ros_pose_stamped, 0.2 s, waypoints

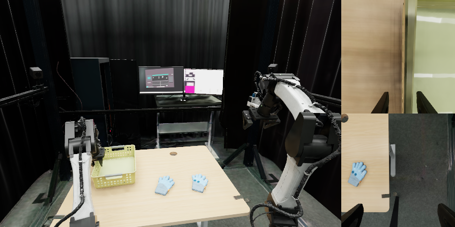R 280 -358 317, 48 1 -88, -2 -100 -2, 94. L 504 394 45, 24 -7 -97, 6 -99 8, 35. Camera -410 127 614, 94 -14 -30, -15 -99 0
right_pose: {position: {x: 0.2802, y: -0.3581, z: 0.3170}, orientation: {x: -0.969, y: 0.013, z: -0.247, w: 0.009}}
right_gripper: {position: 0.0940}
left_pose: {position: {x: 0.5042, y: 0.3942, z: 0.0451}, orientation: {x: 0.992, y: 0.035, z: 0.119, w: 0.038}}
left_gripper: {position: 0.0347}

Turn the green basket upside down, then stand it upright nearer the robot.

left_pose: {position: {x: 0.5053, y: 0.3943, z: 0.0549}, orientation: {x: 0.990, y: 0.034, z: 0.130, w: 0.039}}
left_gripper: {position: 0.0341}
